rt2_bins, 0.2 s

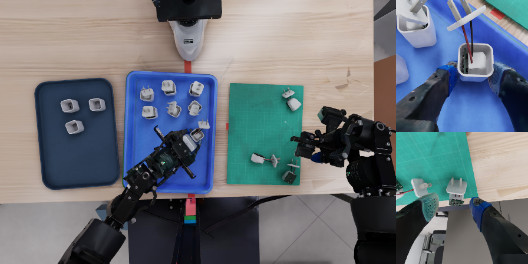R 207 -304 72, -32 16 -94, -30 -95 -6, 38. L 268 -16 26, 46 -66 -58, -81 -58 1, 31. Camera 298 -14 724, -3 -2 -100, -4 -100 2

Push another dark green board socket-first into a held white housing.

0 126 128 127 127 130 128 152 128 128 127 128 128 129 255
